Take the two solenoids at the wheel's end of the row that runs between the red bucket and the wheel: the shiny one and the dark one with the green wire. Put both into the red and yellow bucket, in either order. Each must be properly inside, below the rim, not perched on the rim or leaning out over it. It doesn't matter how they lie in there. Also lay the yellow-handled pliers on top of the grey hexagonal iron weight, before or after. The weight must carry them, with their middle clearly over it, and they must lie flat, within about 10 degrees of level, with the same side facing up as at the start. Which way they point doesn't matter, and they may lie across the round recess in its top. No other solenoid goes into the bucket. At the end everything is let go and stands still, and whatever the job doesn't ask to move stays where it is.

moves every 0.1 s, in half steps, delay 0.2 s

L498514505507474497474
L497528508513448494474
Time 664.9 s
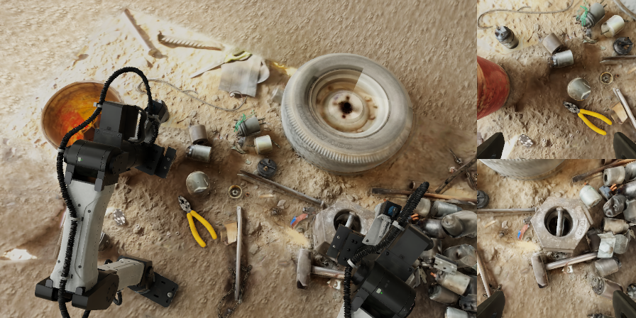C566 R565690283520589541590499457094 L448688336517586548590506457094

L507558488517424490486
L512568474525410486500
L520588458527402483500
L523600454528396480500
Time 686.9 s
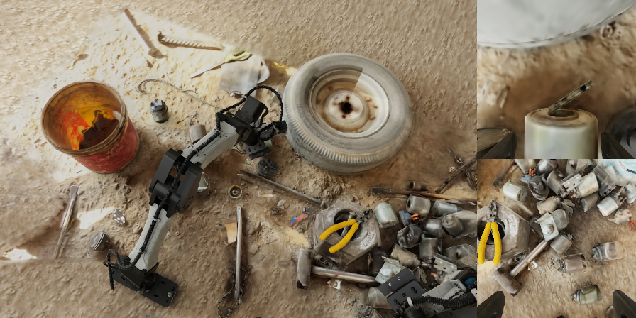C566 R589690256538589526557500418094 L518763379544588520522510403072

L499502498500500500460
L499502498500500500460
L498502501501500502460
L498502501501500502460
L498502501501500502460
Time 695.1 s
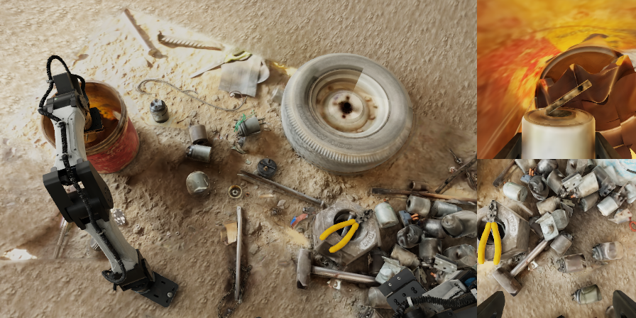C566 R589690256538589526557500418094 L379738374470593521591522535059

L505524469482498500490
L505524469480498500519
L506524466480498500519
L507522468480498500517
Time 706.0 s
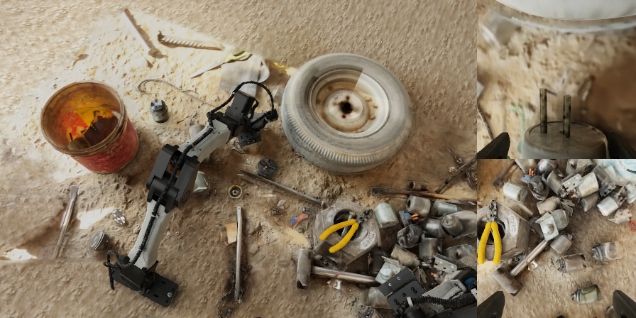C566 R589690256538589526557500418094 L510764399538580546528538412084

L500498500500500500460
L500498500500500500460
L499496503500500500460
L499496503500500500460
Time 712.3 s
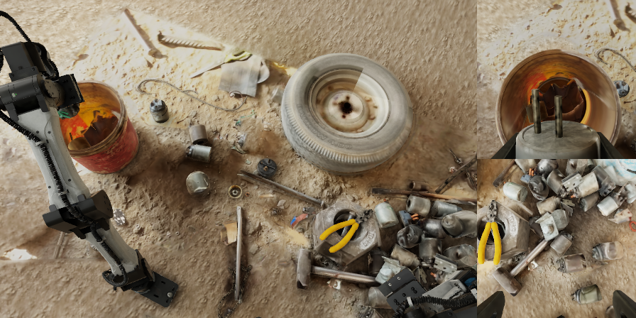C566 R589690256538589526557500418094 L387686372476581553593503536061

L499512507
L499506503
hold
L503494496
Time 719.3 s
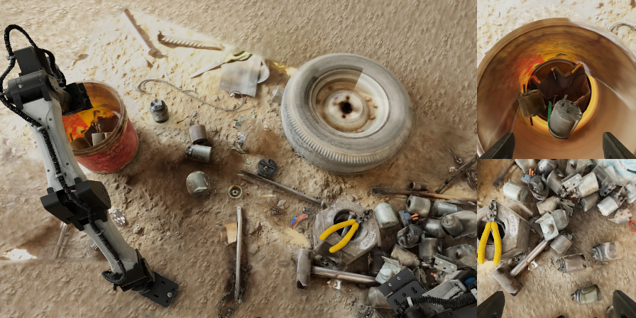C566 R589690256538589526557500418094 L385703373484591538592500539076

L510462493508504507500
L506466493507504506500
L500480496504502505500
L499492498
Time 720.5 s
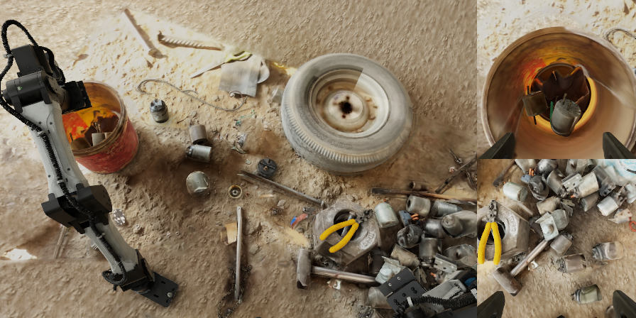C566 R589690256538589526557500418094 L386698372480589542593503537076

L501504502
L498504501
L498504501
L498504501
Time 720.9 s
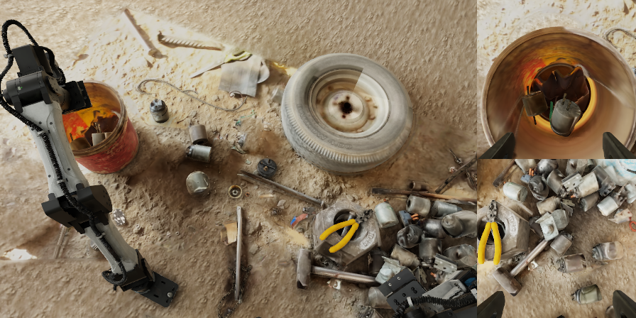C566 R589690256538589526557500418094 L386698372480589542593503537076

L498504501
L498504501
L498504501
L498504501
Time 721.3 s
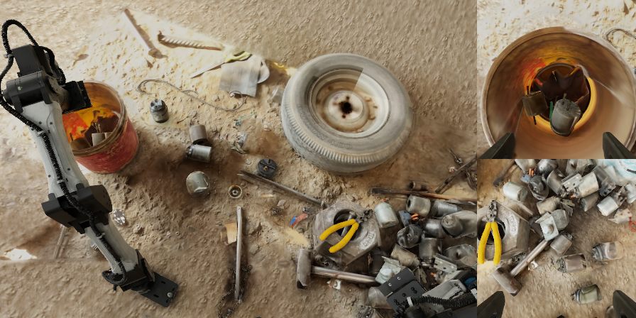C566 R589690256538589526557500418094 L386698372480589542593503537076

L498504501
L498504501
L500504500
L501504502
done
